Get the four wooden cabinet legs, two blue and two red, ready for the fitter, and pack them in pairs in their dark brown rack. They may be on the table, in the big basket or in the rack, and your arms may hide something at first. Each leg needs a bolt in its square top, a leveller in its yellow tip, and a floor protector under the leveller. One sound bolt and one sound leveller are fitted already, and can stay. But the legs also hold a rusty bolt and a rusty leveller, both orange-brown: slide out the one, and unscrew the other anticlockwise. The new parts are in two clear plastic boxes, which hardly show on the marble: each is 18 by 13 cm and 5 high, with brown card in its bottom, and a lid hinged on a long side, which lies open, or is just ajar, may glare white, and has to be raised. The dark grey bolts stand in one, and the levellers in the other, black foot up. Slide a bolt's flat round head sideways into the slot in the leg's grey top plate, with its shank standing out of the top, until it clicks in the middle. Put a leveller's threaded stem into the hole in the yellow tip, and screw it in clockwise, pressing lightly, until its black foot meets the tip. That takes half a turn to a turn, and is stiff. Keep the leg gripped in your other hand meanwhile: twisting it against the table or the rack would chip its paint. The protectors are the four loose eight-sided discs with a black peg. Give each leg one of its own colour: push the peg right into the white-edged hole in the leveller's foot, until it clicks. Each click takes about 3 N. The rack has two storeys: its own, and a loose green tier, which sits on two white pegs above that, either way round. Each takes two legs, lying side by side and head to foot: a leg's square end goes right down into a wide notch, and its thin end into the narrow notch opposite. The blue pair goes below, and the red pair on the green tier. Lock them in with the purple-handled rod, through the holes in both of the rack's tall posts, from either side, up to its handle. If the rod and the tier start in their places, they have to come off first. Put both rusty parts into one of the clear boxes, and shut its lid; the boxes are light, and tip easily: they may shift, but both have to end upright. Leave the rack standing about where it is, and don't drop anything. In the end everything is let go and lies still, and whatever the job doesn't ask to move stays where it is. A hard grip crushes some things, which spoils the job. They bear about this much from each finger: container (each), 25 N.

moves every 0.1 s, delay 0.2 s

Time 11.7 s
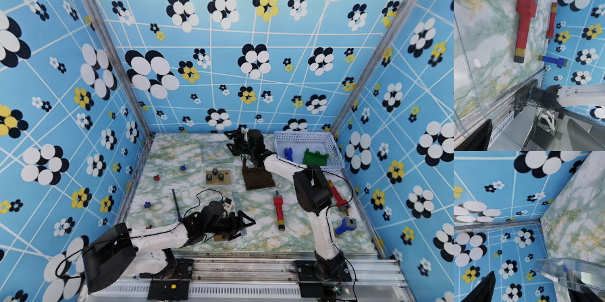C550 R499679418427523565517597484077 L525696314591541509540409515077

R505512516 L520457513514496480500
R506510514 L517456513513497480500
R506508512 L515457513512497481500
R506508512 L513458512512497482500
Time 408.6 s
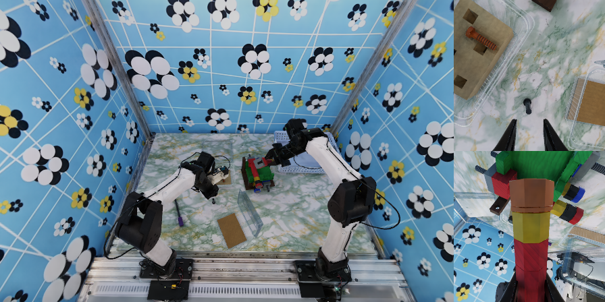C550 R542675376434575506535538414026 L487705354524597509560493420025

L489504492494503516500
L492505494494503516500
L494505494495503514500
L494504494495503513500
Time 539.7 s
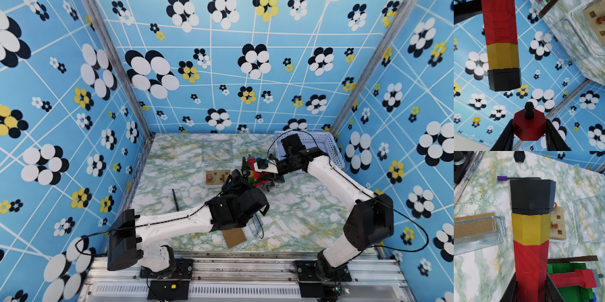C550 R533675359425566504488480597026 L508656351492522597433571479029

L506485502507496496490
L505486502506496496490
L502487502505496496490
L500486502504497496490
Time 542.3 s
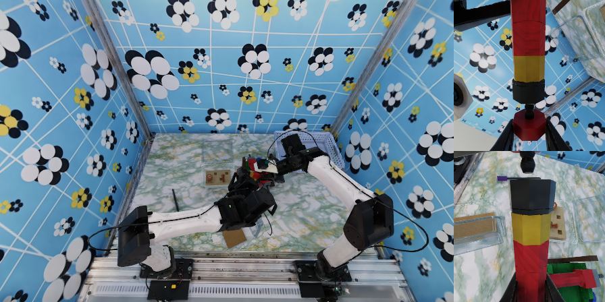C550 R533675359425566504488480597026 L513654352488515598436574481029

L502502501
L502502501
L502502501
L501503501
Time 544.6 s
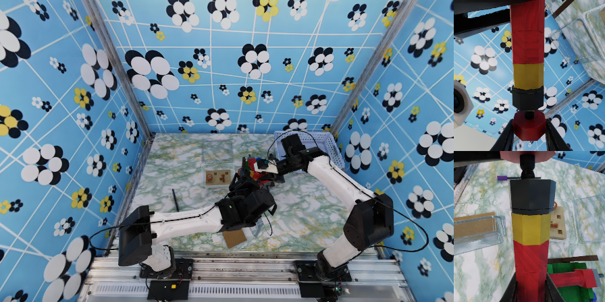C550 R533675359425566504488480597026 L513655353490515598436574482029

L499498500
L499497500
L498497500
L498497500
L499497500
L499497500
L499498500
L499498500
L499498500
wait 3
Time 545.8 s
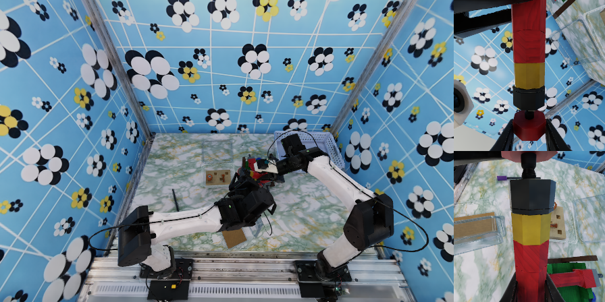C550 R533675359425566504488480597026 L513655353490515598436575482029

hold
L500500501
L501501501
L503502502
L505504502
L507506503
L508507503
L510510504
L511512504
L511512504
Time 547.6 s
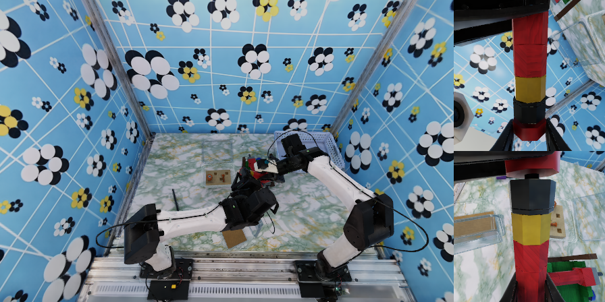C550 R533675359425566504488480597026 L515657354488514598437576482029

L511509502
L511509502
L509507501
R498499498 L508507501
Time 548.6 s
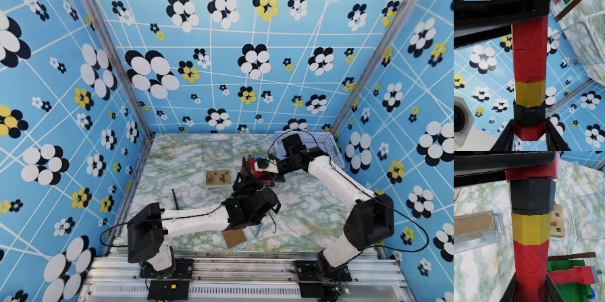C550 R534675360425566505489480597026 L516657355487513598437575481029

R498499497 L502502500499501500490
R498499497 L502502500499501500517
R498499497 L502502500499501500517
R498499498 L502502500499501500515
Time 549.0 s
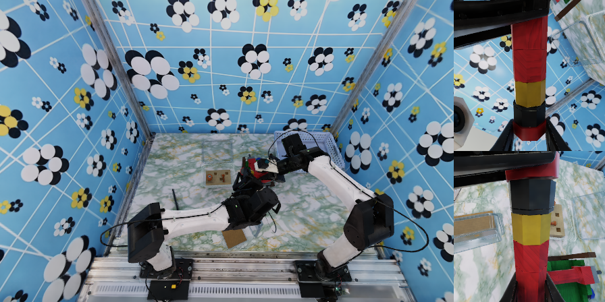C550 R534675360425566505489480597026 L516657355487513598437575481030

R504502504
R508504509502504496490 L498498499
R508504509502504496490 L497497499
R507504508502504496490 L495495495
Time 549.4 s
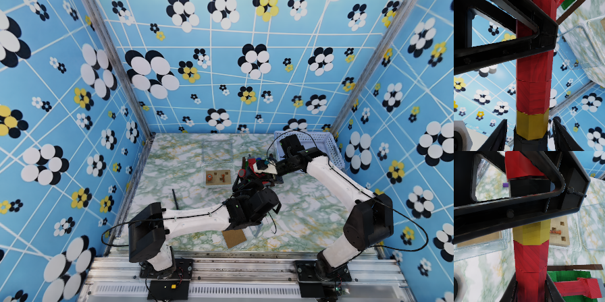C550 R531674357422563500485482597026 L517659355489515598436575482045

R506504507502503496490 L493492490
R505503506501503497490 L487484480
R503501505 L480474471
R502500503 L473471471500498495500
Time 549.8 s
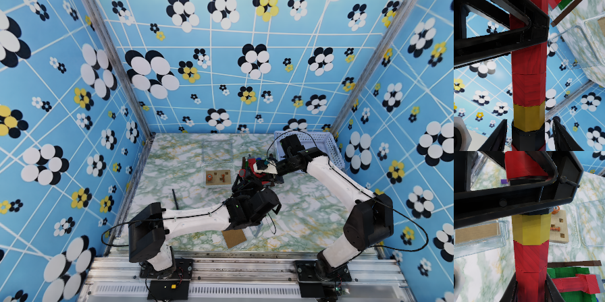C550 R532675358424565502486481597026 L517659354488516598435573480045

L467473476499497492500
R500499501498502499490 L463489493495495489500
R499499501496503499490 L463502505491494487500
R500499502492508496490 L467511516488494483505
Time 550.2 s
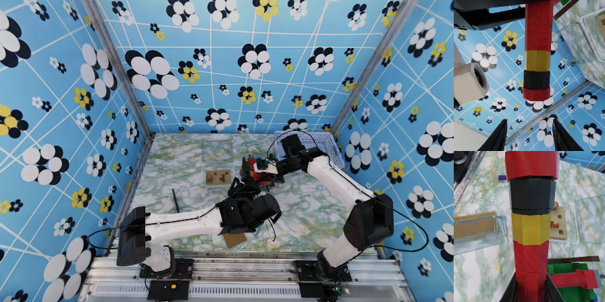C550 R533675358425566503487481597026 L511651346490518598442579479045

R500500503488511494490 L470514522487493480505
R501503505484515491490 L475513522488494477505
R502507505481517490490 L479513520488494476500
R503510504480519489490 L482512520489494475500
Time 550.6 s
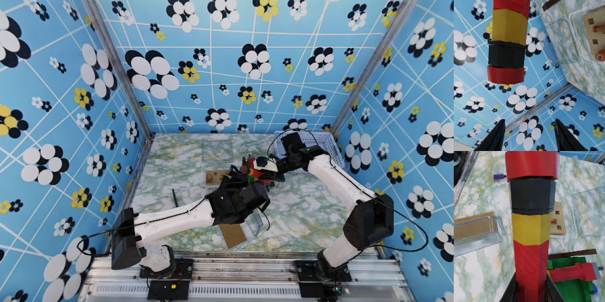C550 R534673361428570506496487599026 L501655354485532594457583465050

R503511503480519489490 L483511520489493475500
R504511505481520489490 L485510519490492474500
R504511507482521489490 L486510519491492474500
R505512507483521489490 L488512519491492475506
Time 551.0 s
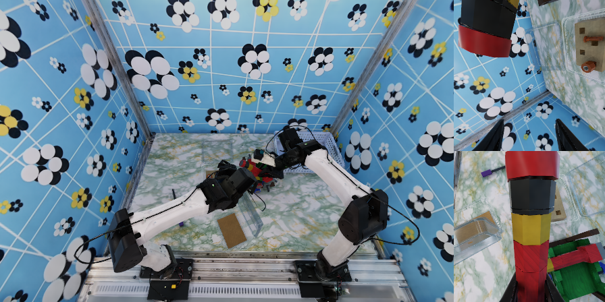C550 R536675364437577507514502599026 L494660362484546588481586452051

R506512508483522489490 L488514520491492476506
R506512509484522488490 L490514521491492475505
R506512510484522488490 L491516521491491475500
R507513509485523488490 L493516521492491475500
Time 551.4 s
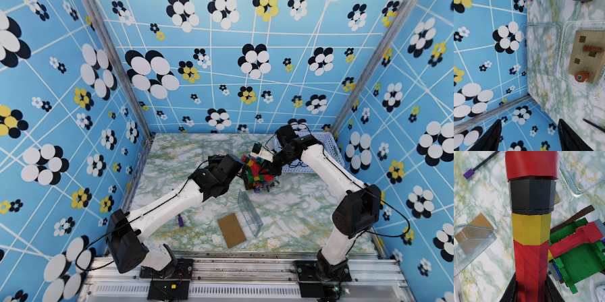C550 R538677368446584508535513593026 L488663369486556581508583444058

R508513509486523488490 L494515521493491475500
R509514509486524488490 L494514521493491475505
R508514511487524488490 L494511522494491474505
R508515512488524488490 L495510523495491474500
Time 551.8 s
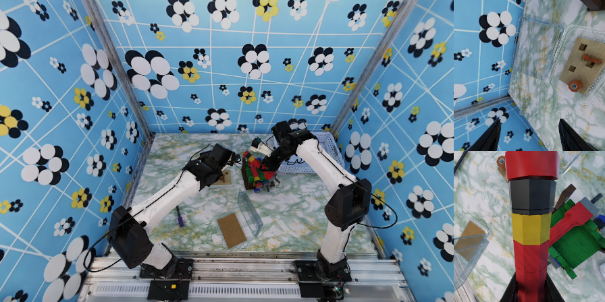C550 R540679373457590509556519580026 L482668375489566574533573440061

R509516511488524488490 L496510523495491474500
R510517511489524488490 L497510523496491474500
R511517512490525487490 L497510523496491473500
R512518513491525487490 L496509523496491473506
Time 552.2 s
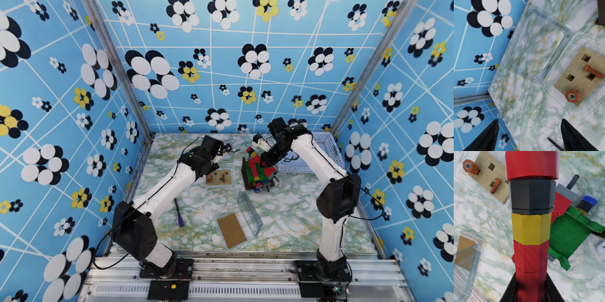C550 R542681379468594510575519563026 L478672382496573568556558441063

R512519514492525487490 L497508524497492473506
R513521513492525487490 L497507525497492473505
R514523513492525486490 L498507524497493473500
R513526512493523487490 L498506524497493473500
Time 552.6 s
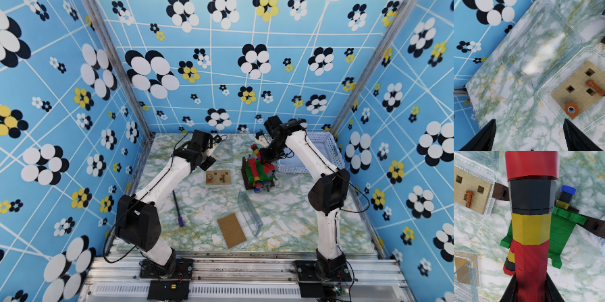C550 R545685385479597511589514542026 L473677389505577564575539447069

R513528510494521488490 L498506524497493473500
R512525504495516490490 L499505524497493473500
R509520502497511492490 L499505524497494473500
R506513500498507494490 L498505524497494473506
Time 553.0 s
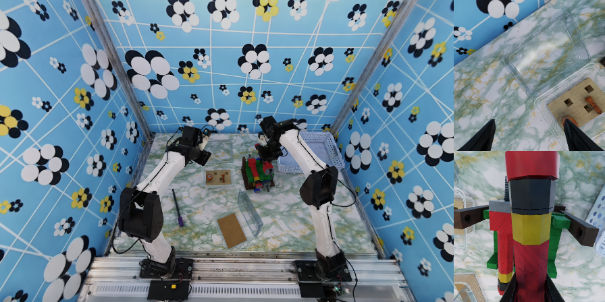C550 R547692390489599509597508523026 L469680396517577561588516455070

R505510498498504495490 L498505524497494473506
R504510497498502495490 L498505524497495472500
R503510497498501495490 L498504523497496472500
R503510497498501495490 L498503523497496472500
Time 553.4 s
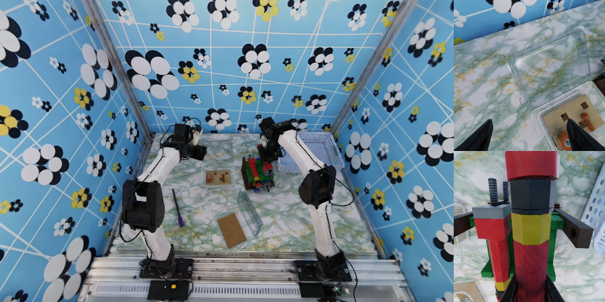C550 R548693390492599510598506518026 L465684403530575559593491465076

R504510497497500496490 L498503522497497472500
R503510496497500496490 L499502522497498472500
R501509496497500497490 L499502521497499472500
R501506496 L498502520496499473500
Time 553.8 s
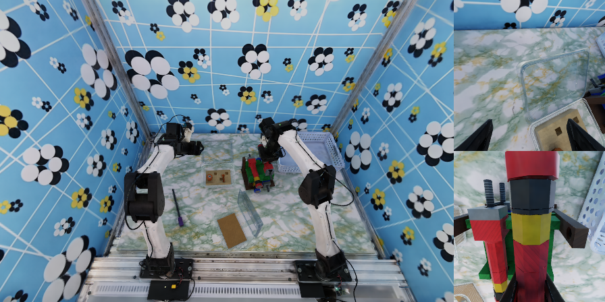C550 R549694391494599510598504517026 L461687409544569558590465474076

R499502497 L498501519496500473500
R499500498 L498501518496501472500
L499501517496502472500
L499501516495503472500
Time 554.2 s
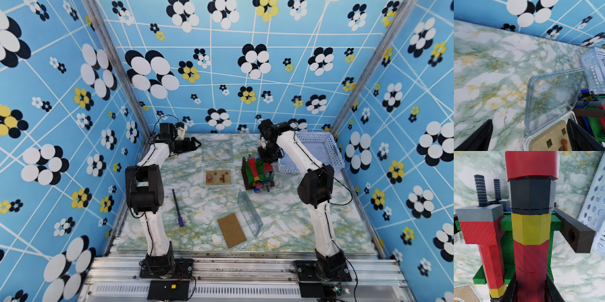C550 R549696390496600508599503517026 L458690416557560556579442482076

L499500515495504472500
L500499513494505472500
L500499510494506473500
L502498506496506480500
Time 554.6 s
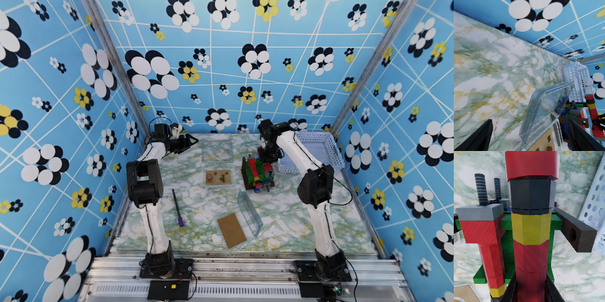C550 R549696390496600508599503517026 L456693422570548553561422489076

L502497504496507481500
L502496503496507482500
L501497503497507483500
L499501502494508481500
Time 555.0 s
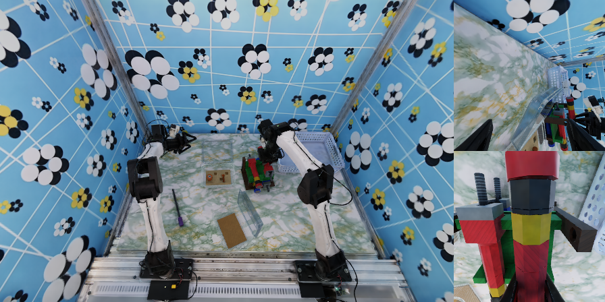C550 R549696390496600508599503517026 L455693425580537548545411493076

L499503501493509479500
L500502500495508483500
L501501497494509482500
L502498497493511481500
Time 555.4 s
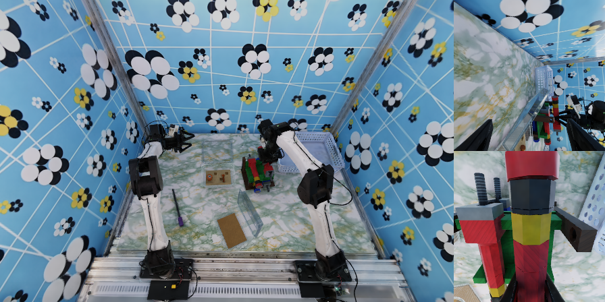C550 R549696390496600508599503517026 L453694427587526543529404498076

L502496498495511483500
L501499496496509485500
L501500493497507489500
L501500494499505493500
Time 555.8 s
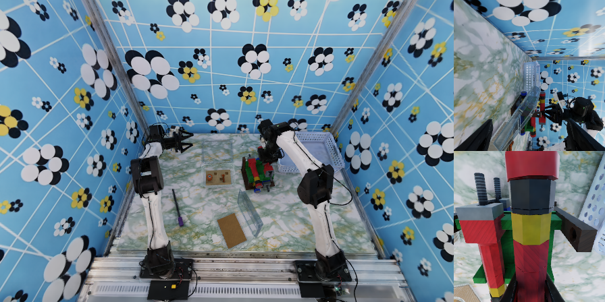C550 R549696390496600508599503517026 L454693428592515536515401503076

L500504494500504496500
L500506494500503497500
L500507495500503497500
L500507496500502498500
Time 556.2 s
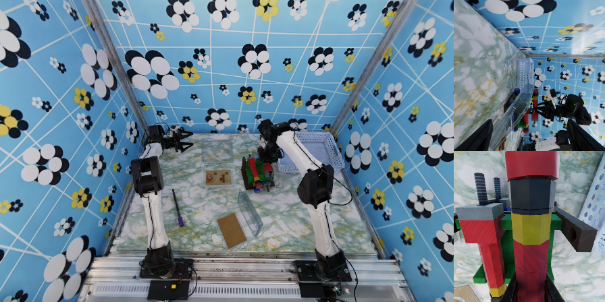C550 R549696390496600508599503517026 L454691428594511533511401504076

L500508497
L500506497
L500503499
hold
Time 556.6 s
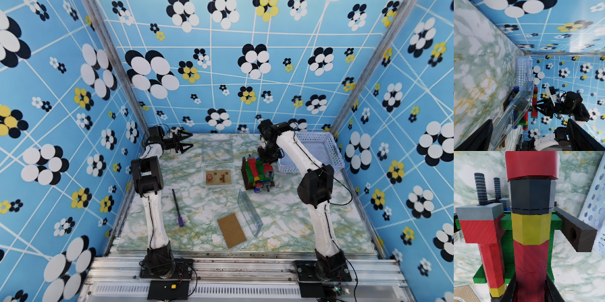C550 R549696390496600508599503517026 L454693427594510532509400504076

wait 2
R500501500 L501501501
R500502500 L503503501
R501506500 L506507502
R502510499 L509511503
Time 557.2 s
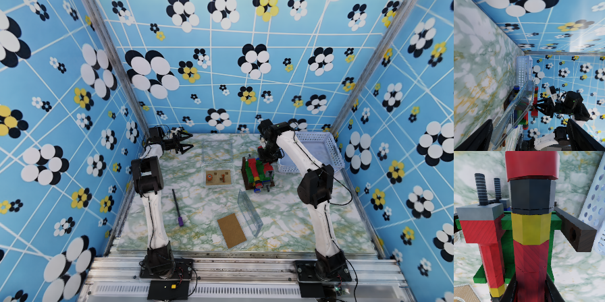C550 R549695390496600508599503517026 L454693427594509532509400503076

R502513498 L514511505
R502510499 L517512507
R501505502 L522509509
R500503502503500501490 L527507511
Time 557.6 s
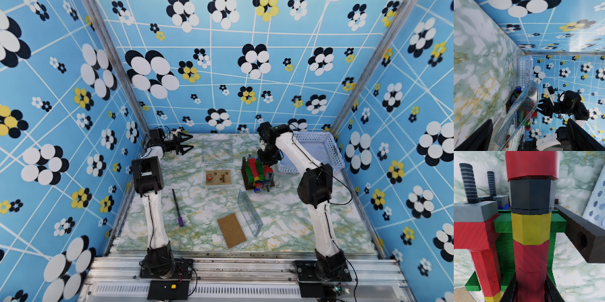C550 R549701389497600505599502517026 L455696427594509532508400503076

R500503502503500501490 L529503513
R501505501 L529502513
R501506501503500501490 L527501514
R501506501503500501490 L525501514
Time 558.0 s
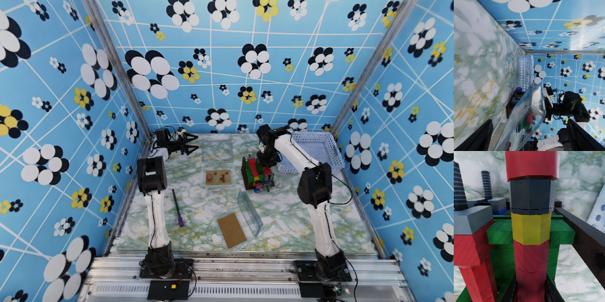C550 R549705390497600505599502517026 L462698429595509530508400502076

R501505501503500501490 L520501512
R501506500 L515499511
R501506499 L509497510
R501506500 L506496509
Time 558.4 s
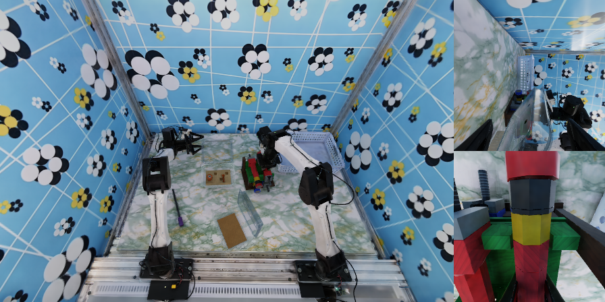C550 R549706390496600507599503517026 L469699430595509530508400504076

R501506499 L504495507
R501506499 L505493505
R501506499 L505489502
R501505499 L505486498
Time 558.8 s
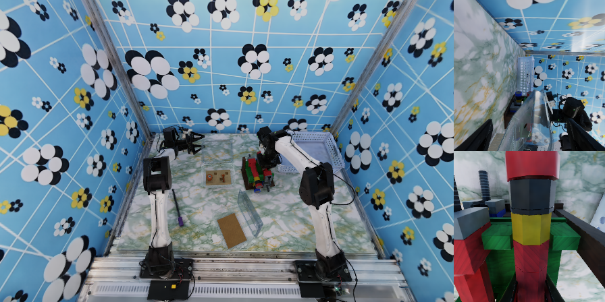C550 R549706390496600507599503517026 L469699431595509530508400504076

R501505499 L506480495501499501500
R501505499 L506470494
R501505499 L506456495504500503500
R501505499 L507448494505501505500
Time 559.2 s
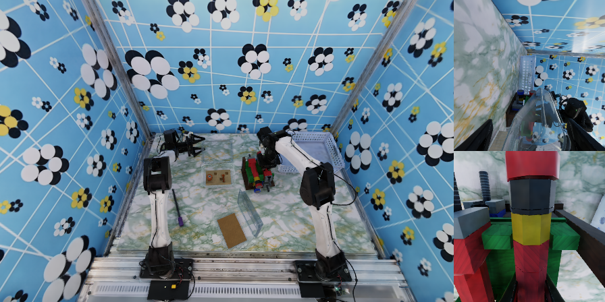C550 R549706390496600508599503517026 L469703429595510530508401509076

R501505499 L507446492505503506500
R501505499 L507448491505503506500
R501505499 L508452488504504506500
R501505499 L509455484502505506500
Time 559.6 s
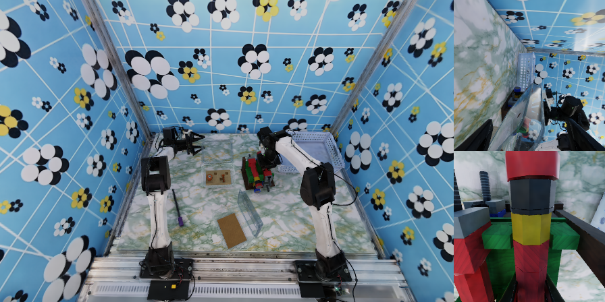C550 R549706390496600509599503517026 L469695427595513528511401507076

R501505499 L509457482502505506500
R501505499 L510457478502505506500
R501505499 L511460474501505506500
R501505499 L511461473501505506500
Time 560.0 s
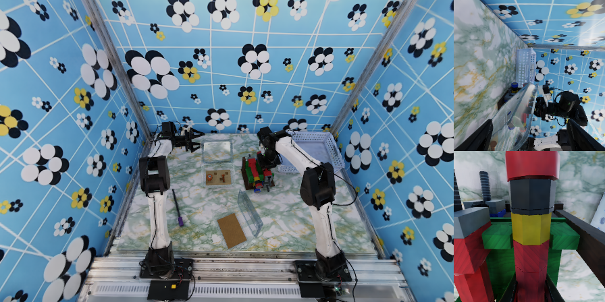C550 R549706390496600509599503517026 L470689424595517525516402507076

R501505499 L511461472502505506500
R501505499 L511462471502505507500
R501505499 L511464470502505507500
R501505499 L511465469502505507500
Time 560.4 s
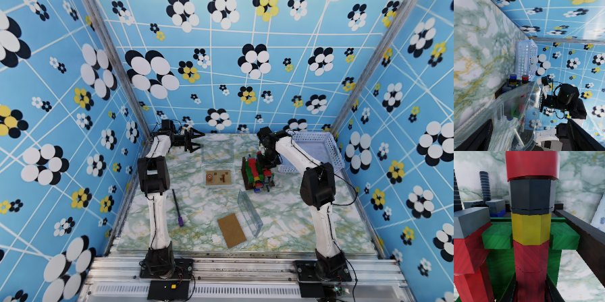C550 R549706390496600509599503517026 L471684418596521520520402508076

R501505499 L511468467502505507500
R501505499 L511469467502505507500
R501505499 L510471466503506507500
R501505499 L510476465502506507500
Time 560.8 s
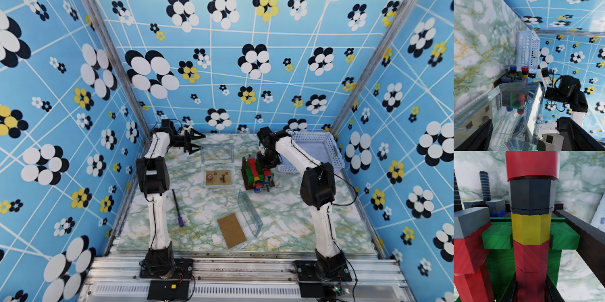C550 R549706390496600509599503517026 L472681412596525516524403508076

R501505499 L510481464501505507500
R501505499 L511484464500505508500
R501505499 L511486465501505508500
R501505499 L512487467502506508500
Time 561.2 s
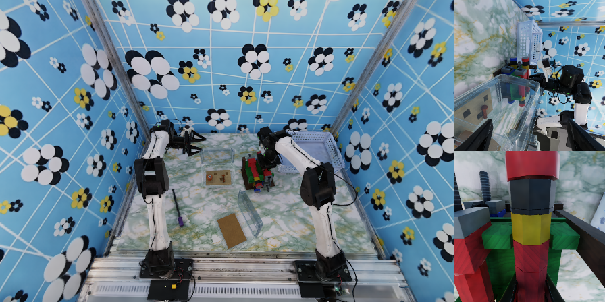C550 R549706390496600509599503517026 L473679404595529512528404506076

R501505499 L512491467501506507500
R501505499 L511493467501506507500
R501505499 L511495468501505507500
R501505499 L511495469501505507500
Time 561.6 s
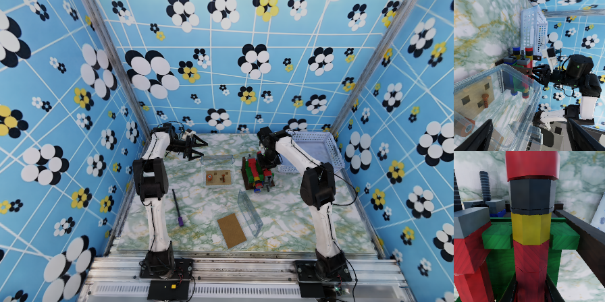C550 R549706390496600509599503517026 L475680397594533508533406505076

R501505499 L511496471502505508500
R501505499 L511498474504506508500
R501505499 L510501475504506508500
R501505499 L510502476504506508500
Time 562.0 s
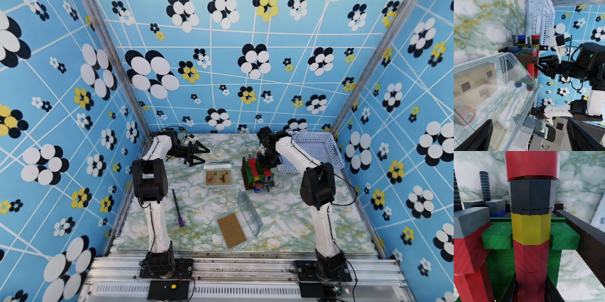C550 R549706390496600509599503517026 L478684389593537503537407505076

R501505499 L509504477503506508500
R501505499 L509504478503506508500
R501505499 L509505480504506508500
R501505499 L509506480504506508500
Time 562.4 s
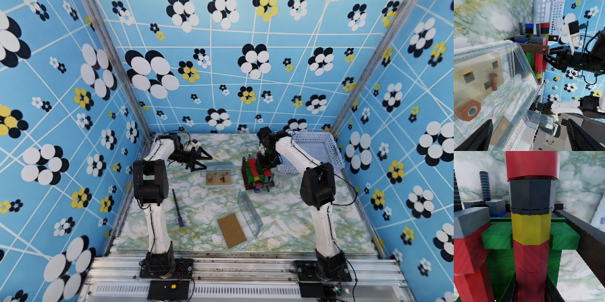C550 R549706390496600509599503517026 L480689384591541499541409504076

R501505499 L508507482504506508500
R501505499 L507506484504506508500
R501505499 L505501488504505506500
R501505499 L503500489503504506500
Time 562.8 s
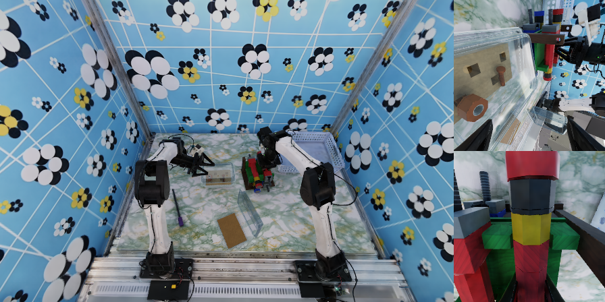C550 R549706390496600509599503517026 L482695380589546495546411501076

R501505499 L503500489503504505500
R501505499 L503501489502504506500
R501505499 L504499489502504505500
R501505499 L503499490502504505500
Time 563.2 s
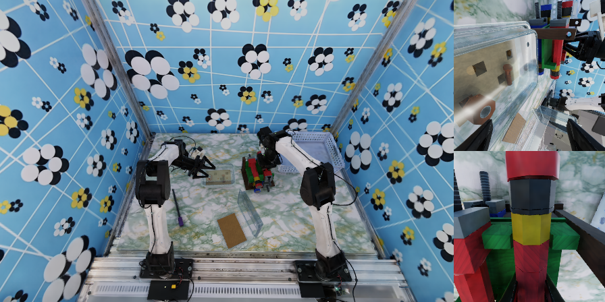C550 R549706390496600509599503517026 L482698378588548493548412499076

R501505499 L503502490501504505500
R501505499 L503504489501504506500
R501505499 L503505489500503506500
R501505499 L503506490500503506500
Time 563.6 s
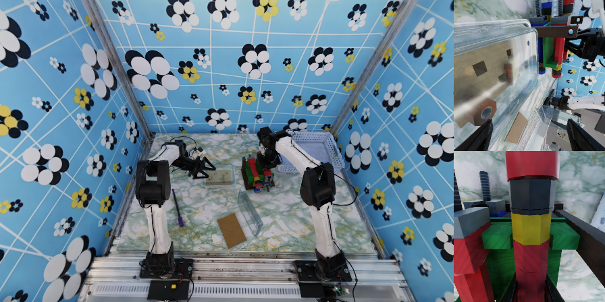C550 R549706390496600509599503517026 L482698378588548493548412497076

R501505499 L503506490499503506500
R501505499 L503506490498503506500
R501505499 L503506490499503506500
R501505499 L503505490499503506500
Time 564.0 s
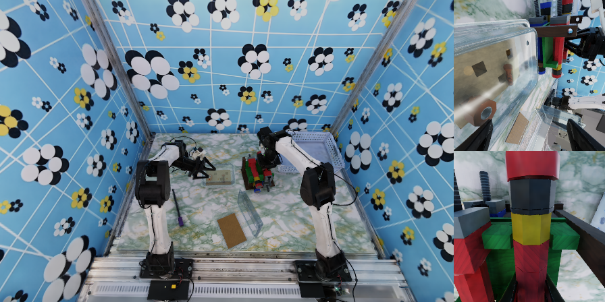C550 R549706390496600509599503517026 L482698378588548494548412496076

R501505499 L503506490498503506500
R501505499 L502506490498503507500
R501505499 L502506490498503507500
R501505499 L502506490498503507500
R501504499 L502506490498503507500
R501503500 L502506490498503507500
R501502500 L502506490498503507500
R500500500500500500490 L502506490498503506500
R500500500500500500514 L502506490498503507500
R500501500500500500514 L503506490498503507500
R501501500500500500513 L502506490498503507500
L502506490498503507500
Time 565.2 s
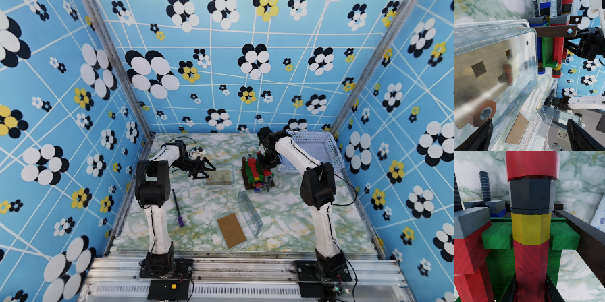C550 R549706390495600509599503517038 L482698378588547494547412496076

R501498499 L502506490498503507500
R501498499 L502506490498503506500
R501493499 L502501490498503507500
R501487499 L502495490498503507500
R501473499500500499500 L501483487498503508500
R502461499 L500472484498502509500
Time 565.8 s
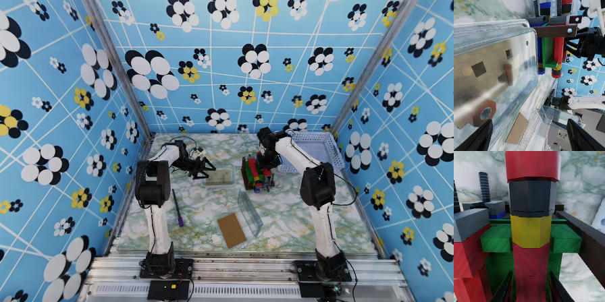C550 R549706390496600509599503517039 L482698378588548494547412496076

R511459492499501499507 L495467475496500514494
R521466483496503498507 L490463467496498517494
R520483480494502497500 L492468471497498515500
R527481478497504498509 L491481468495497516494
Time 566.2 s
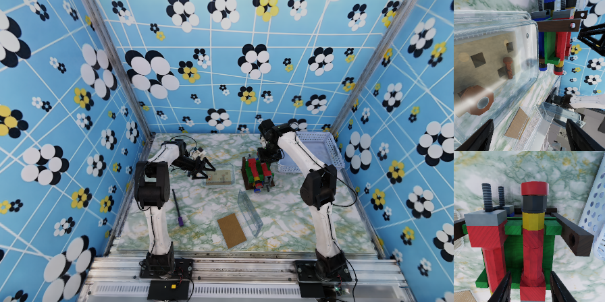C550 R549695390495599511599503517045 L481694375583555493555416496070

R533478477500506499509 L490494466492496517494
R537477474501507500505 L488500463490495519500
R539478478503508500507 L487497464493494520494
R539484480504508500507 L486495465495494520494
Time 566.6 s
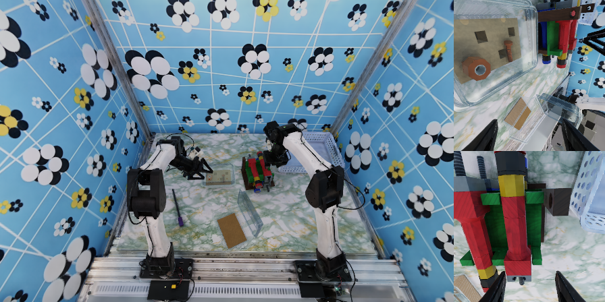C550 R560691380497600505599502511055 L478691366575566494567425502064

R539489479503508500500 L485496465496493520500
R526492487503506500500 L489496475497495516500
R526492488504506500500 L488499476497494516494
R529494485504507500500 L486500474497494518494
